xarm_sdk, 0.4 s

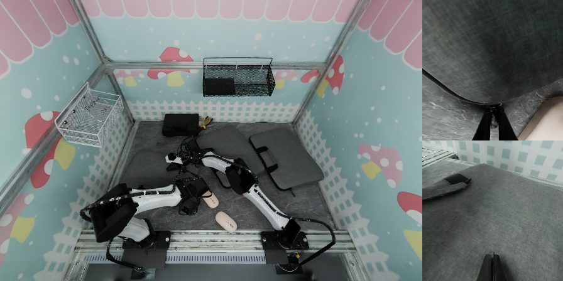R 342 257 37, -31 88 -35, 93 35 6, 0. L 150 106 20, 16 -12 -98, 84 -51 20, 9. Camera -141 42 896, 63 -2 -78, 0 -100 2
right.set_servo_cartesian([342.2, 257.0, 36.5, 171.0, -68.9, 119.1])
right.set_gripper_position(0)
left.set_servo_cartesian([150.3, 106.3, 20.2, 168.5, 1.3, 58.4])
left.set_gripper_position(84)

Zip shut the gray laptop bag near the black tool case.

right.set_servo_cartesian([339.7, 250.8, 7.4, 176.7, -66.0, 112.7])
left.set_servo_cartesian([179.8, 101.1, 20.1, 162.9, -0.3, 61.6])
left.set_gripper_position(46)
